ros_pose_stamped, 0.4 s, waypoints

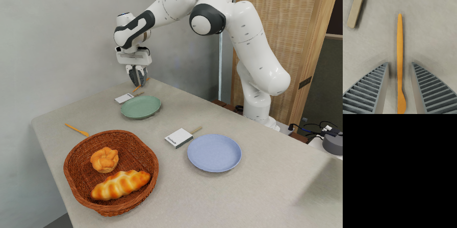R 254 -587 12, -1 0 -100, 45 -89 0, 35. Camera 745 412 514, -47 -69 -56, -78 62 -11
pose: {position: {x: 0.2538, y: -0.5865, z: 0.0124}, orientation: {x: 0.973, y: 0.233, z: -0.007, w: 0.001}}
gripper: {position: 0.0350}

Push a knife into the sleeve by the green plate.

pose: {position: {x: 0.2533, y: -0.5844, z: 0.0101}, orientation: {x: 0.973, y: 0.232, z: -0.002, w: 0.001}}
gripper: {position: 0.0302}
